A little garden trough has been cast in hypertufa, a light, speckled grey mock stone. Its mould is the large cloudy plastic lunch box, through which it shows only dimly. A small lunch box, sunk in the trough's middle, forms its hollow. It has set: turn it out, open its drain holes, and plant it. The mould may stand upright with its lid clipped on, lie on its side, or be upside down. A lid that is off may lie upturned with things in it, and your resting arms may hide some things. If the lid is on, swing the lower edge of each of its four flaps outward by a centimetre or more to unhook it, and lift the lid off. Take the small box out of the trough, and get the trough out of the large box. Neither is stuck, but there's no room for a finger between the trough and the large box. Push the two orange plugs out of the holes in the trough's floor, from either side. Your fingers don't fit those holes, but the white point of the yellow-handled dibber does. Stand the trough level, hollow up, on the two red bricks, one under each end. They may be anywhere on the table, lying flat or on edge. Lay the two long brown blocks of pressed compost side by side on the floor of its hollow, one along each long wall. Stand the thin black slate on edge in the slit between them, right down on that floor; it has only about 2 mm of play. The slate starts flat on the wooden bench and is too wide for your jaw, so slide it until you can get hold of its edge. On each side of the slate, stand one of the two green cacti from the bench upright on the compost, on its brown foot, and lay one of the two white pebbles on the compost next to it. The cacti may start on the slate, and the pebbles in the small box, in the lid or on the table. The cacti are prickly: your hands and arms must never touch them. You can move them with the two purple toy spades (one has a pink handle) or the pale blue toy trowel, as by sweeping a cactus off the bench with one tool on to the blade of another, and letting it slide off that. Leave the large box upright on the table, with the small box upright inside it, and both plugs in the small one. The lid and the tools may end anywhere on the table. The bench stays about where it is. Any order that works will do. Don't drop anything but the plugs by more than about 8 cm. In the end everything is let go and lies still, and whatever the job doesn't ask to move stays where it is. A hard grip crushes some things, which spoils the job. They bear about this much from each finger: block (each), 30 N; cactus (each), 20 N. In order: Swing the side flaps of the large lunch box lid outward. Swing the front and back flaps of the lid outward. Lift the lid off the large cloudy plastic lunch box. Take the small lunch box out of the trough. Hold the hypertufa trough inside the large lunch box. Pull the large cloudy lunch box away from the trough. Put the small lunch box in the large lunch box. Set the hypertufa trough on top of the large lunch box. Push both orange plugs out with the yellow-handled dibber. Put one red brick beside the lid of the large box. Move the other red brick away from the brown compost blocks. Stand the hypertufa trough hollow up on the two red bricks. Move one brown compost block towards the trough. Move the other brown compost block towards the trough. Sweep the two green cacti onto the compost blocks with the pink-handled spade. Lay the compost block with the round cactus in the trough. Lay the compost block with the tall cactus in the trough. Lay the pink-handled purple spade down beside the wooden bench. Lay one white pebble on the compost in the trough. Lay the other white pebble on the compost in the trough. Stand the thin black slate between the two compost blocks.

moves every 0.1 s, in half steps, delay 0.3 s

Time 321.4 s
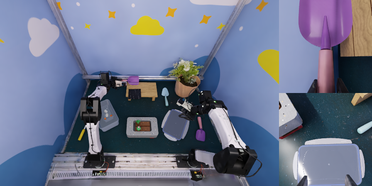C551 R577672346451582529551500586047 L468680430557541571500586450024

hold
hold
hold
hold
hold
